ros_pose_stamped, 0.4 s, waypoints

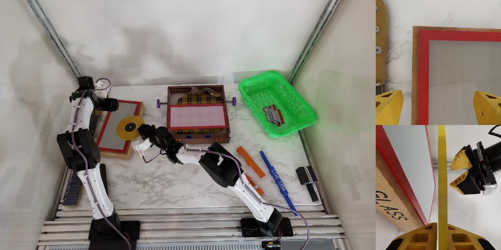R 421 233 109, 58 80 -14, 8 11 99, 4. L 555 391 119, 51 -13 -85, -15 -99 5, 60. Camera -104 1 986, 52 0 -85, -2 -100 -1
right_pose: {position: {x: 0.4208, y: 0.2332, z: 0.1092}, orientation: {x: 0.235, y: 0.718, z: 0.623, w: 0.203}}
right_gripper: {position: 0.0037}
left_pose: {position: {x: 0.5547, y: 0.3913, z: 0.1192}, orientation: {x: 0.959, y: -0.067, z: 0.270, w: 0.047}}
left_gripper: {position: 0.0599}

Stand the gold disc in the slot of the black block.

right_pose: {position: {x: 0.4269, y: 0.2233, z: 0.1329}, orientation: {x: 0.250, y: 0.707, z: 0.629, w: 0.205}}
right_gripper: {position: 0.0000}
left_pose: {position: {x: 0.5575, y: 0.3926, z: 0.1121}, orientation: {x: 0.958, y: -0.066, z: 0.274, w: 0.045}}
left_gripper: {position: 0.0603}
